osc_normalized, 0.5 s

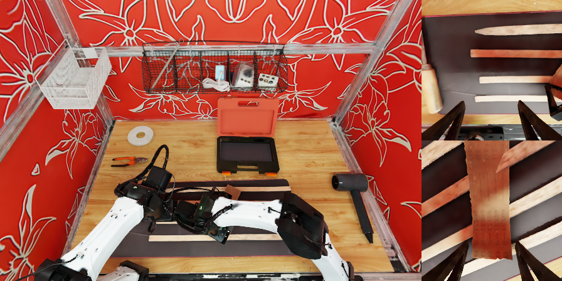R 186 60 30, 25 -12 -96, -51 -86 -2, 72. L 207 245 100, 23 0 -97, 0 -100 0, 84. Camera -124 69 875, 65 0 -76, -1 -100 -1

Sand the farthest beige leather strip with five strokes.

[0.091, -0.145, 0.220, 0.001, 0.017, 0.097, -0.49, 0.000, 0.000, 0.000, 0.000, 0.000, 0.000, -0.75]
